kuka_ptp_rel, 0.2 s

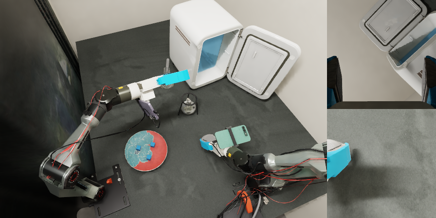R joints 56 69 -14 -80 37 -100, 227 -191 30, 62 17 -77, 28 -96 1, 75. L joints 46 82 -78 -78 40 -10, 358 -25 376, 43 -89 -13, 58 38 -72, 128. Camera -173 50 962, 54 -1 -84, -4 -100 -2

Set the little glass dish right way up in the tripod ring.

R: PTP_REL {A1 -0.19, A2 -1.16, A3 -0.76, A4 2.39, A5 0.29, A6 -3.01}
R: GRIP(68.5)
L: GRIP(127.8)
